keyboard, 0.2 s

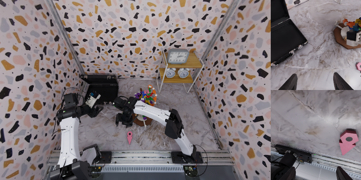R -77 756 300, -30 93 -23, 95 29 -4, 60. L -227 640 385, 46 64 62, 80 0 -60, 58. Camera 879, 2 77 64, 100 -2 0

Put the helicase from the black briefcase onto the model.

R> d9 f12 l3
